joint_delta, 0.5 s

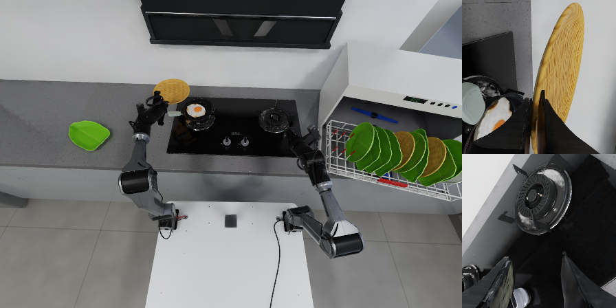R joints 11 55 -51 -7 37 67, 295 -251 166, 81 8 -58, -43 -59 -68, 39. L joints 11 89 -73 -50 24 -36, 471 321 177, 89 -11 -45, 44 -8 89, 6. Camera -177 6 865, 48 0 -88, 1 -100 1

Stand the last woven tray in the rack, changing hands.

R638510487556442674501 L392460518481485497494
